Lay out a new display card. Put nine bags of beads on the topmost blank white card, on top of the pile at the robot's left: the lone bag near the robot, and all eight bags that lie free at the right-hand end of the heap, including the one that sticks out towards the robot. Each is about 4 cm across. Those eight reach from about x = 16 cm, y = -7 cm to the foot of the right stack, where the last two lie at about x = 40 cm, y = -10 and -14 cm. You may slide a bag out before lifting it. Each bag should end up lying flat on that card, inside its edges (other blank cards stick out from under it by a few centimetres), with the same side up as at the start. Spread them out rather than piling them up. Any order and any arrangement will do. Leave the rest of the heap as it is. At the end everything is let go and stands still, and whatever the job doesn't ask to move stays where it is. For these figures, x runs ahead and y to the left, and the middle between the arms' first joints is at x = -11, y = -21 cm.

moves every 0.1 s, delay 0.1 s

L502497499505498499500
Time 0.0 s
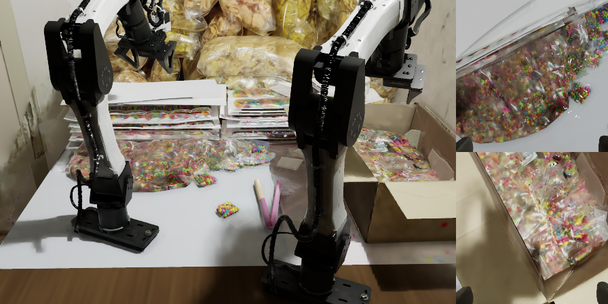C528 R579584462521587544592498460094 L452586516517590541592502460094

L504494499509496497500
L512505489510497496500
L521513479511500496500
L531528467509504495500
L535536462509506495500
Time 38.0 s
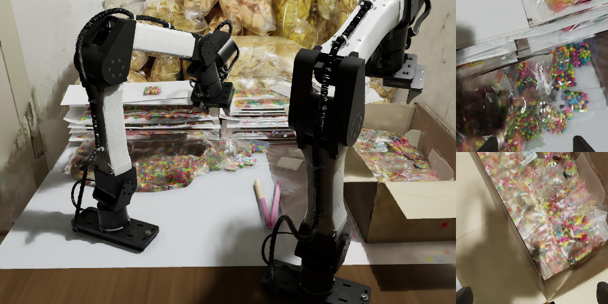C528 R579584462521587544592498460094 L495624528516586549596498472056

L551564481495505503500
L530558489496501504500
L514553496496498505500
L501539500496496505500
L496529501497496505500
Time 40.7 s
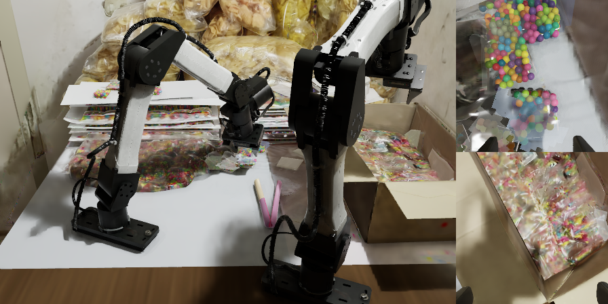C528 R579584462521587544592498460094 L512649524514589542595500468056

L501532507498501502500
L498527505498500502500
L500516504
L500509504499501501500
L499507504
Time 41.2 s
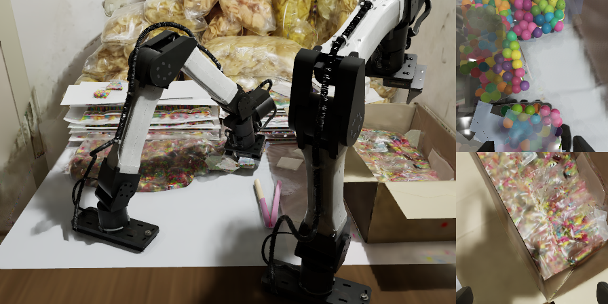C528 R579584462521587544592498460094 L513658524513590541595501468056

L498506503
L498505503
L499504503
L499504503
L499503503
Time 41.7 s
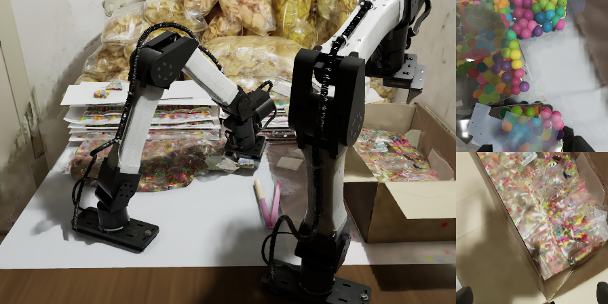C528 R579584462521587544592498460094 L513659525513590541595501468056

L500502502
hold
hold
hold
hold
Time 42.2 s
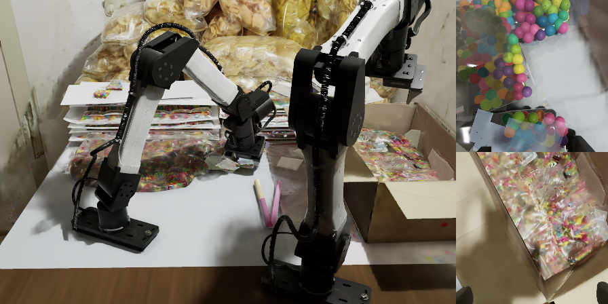C528 R579584462521587544592498460094 L513659526513590541594502467056

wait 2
L500501498
L500501498499500500494
L500501498499500500494
L499501498500500500488
L498501498500500500488
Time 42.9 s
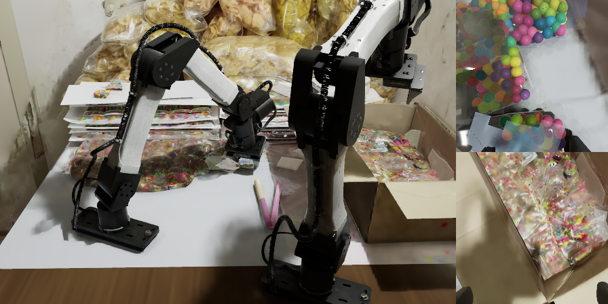C528 R579584462521587544592498460094 L513660526513590541594501467049

L498489497501503500488
L498476495503506501488
L494464492503505502488
L491451489503504502488
L483429496504499499488
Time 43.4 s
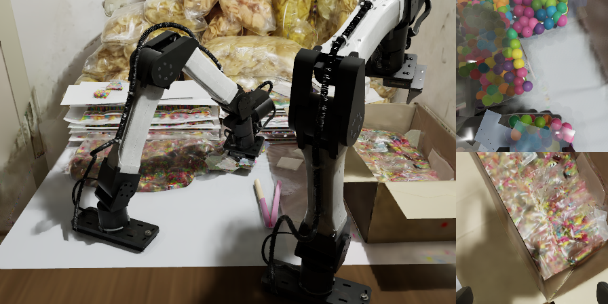C528 R579584462521587544592498460094 L512658524511591539593504464033

L476413503505494498494
L466405512506491497494
L455406516506489497494
L445420522504488499504
L442432525502488501500
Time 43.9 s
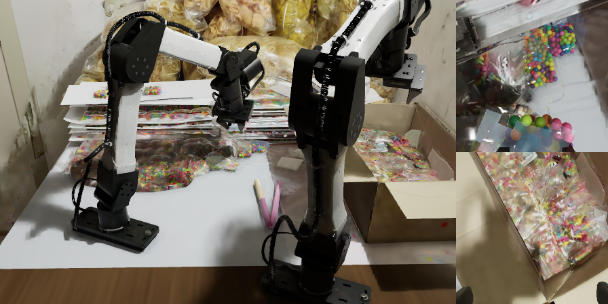C528 R579584462521587544592498460094 L502631528511590543596502472033

L441442535502488501500
L440446541503489500500
L440457549503490499500
L442471554501491499500
L445489558499491500500
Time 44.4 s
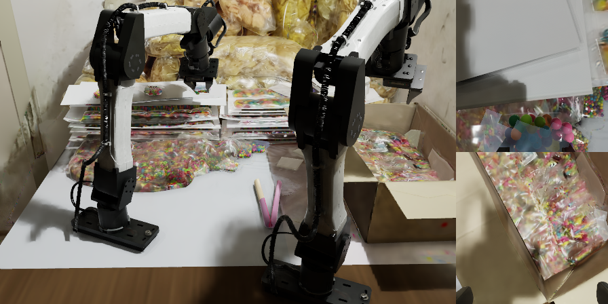C528 R579584462521587544592498460094 L477610548501588548600502493033

L447498560498492500500
L453499561501493499500
L458496563505493498500
L470500546504495498500
L480505530502496499500
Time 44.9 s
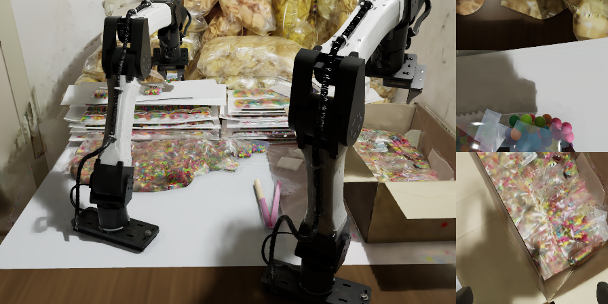C528 R579584462521587544592498460094 L454612575493588547599502510033

L493508512
L500507506500499499500
L503502504501500499500
L504502504501500499500
L504502504
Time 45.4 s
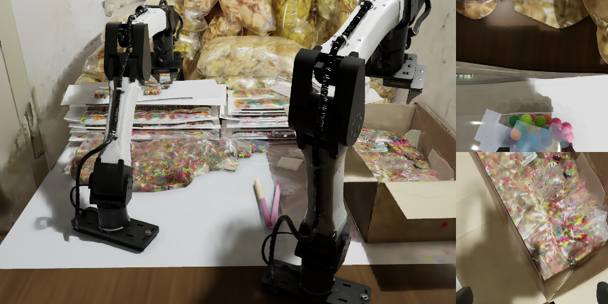C528 R579584462521587544592498460094 L448617580491589544599503514033

L504500504
L504497503
L504496503
L505496503
L505496503
L505496503
L503496503
L503496503
L503496502
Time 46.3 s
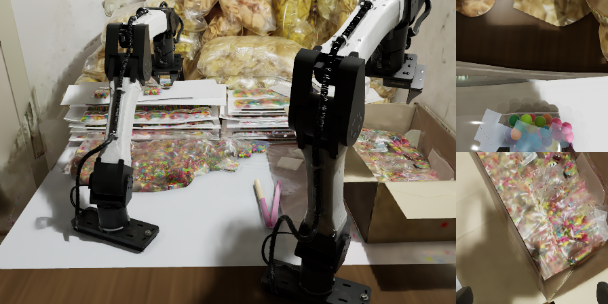C528 R579584462521587544592498460094 L449619580491590544599503513033

L502495502
L502495501
L502495500
L501495500
L501496499
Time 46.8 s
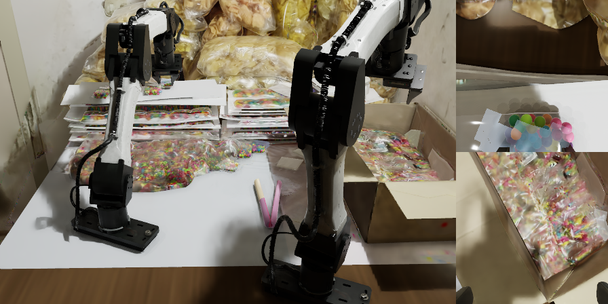C528 R579584462521587544592498460094 L449619581492589545599502514033

L501496499
L501496499
L501496499
L500496499
L499496499
L499496500
L499496500
L499496499
L499496500
L499497500
L500497500
L499497500
L500497500
L500498500
L499498500
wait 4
L500501500499500500521
L500503500499500500521
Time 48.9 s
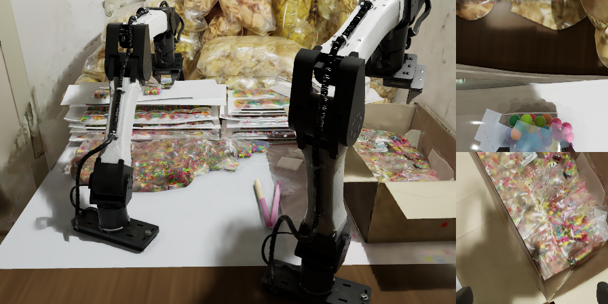C528 R579584462521587544592498460094 L449618581492589545599502514036

L500503500499500500514
L499505499
L498490495501501500500
L497475492503501501500
L497464491506497500500
L497459491508494500500
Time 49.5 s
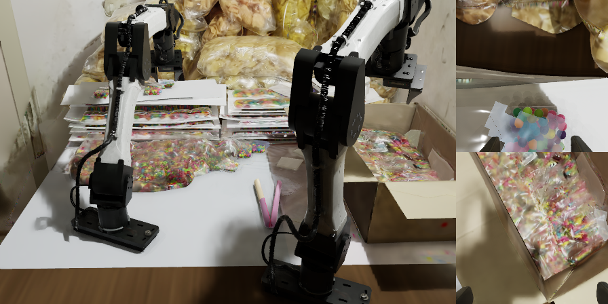C528 R579584462521587544592498460094 L449613580493588548599501513053

L506471478505488499500
L516485463501484499500
L531503441496480500500
L539516428493478500500
L541532425491475501500
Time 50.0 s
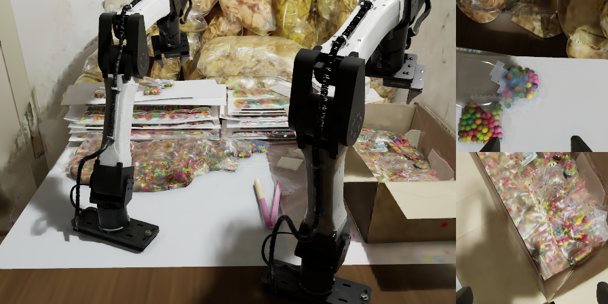C528 R579584462521587544592498460094 L458600567492584553597494524053

L540543428491472502500
L539550433492470502507
L539552435494468502507
L539556440495467502508
L539560445496466502500
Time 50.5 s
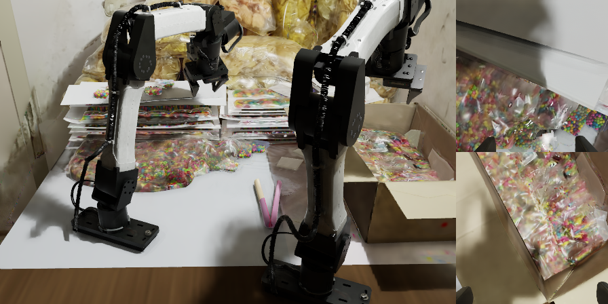C528 R579584462521587544592498460094 L484612538486589542588492546060

L537572454495467504500
L535586460493469507500
L523588468493474511500
L513581473495479512500
L497564483496483512500
